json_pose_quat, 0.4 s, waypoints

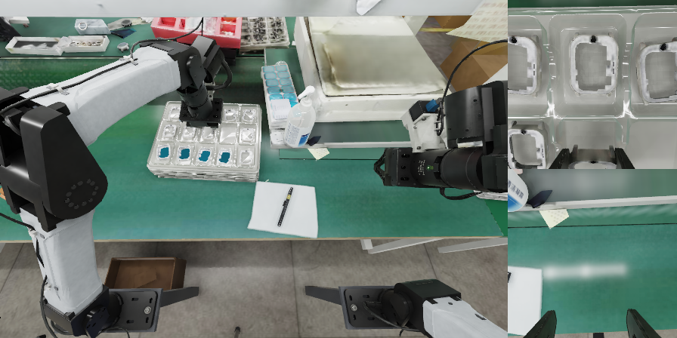R 260 -297 184, 48 -2 -88, -4 -100 0, 58. L 447 120 96, 23 0 -97, -6 -100 -1, 36. Camera 57 -4 565, 47 -1 -88, -1 -100 0
{"right": {"position": [0.260, -0.297, 0.184], "rotation": [0.005, 0.969, -0.018, 0.248], "gripper": 0.058}, "left": {"position": [0.447, 0.120, 0.096], "rotation": [0.002, -0.993, 0.029, -0.117], "gripper": 0.036}}

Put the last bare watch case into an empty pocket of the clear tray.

{"left": {"rotation": [0.002, -0.993, 0.026, -0.116], "gripper": 0.049}}
